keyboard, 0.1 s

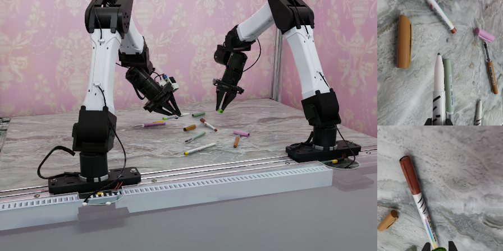R 107 315 1387, -33 94 -8, 94 34 8, 13. L -40 306 1264, 70 71 4, 65 -61 -45, 9. Camera 376, 0 26 96, 100 0 0

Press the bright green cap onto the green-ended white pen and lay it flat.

R> a2 r1 e4 j2 x13 L> x9
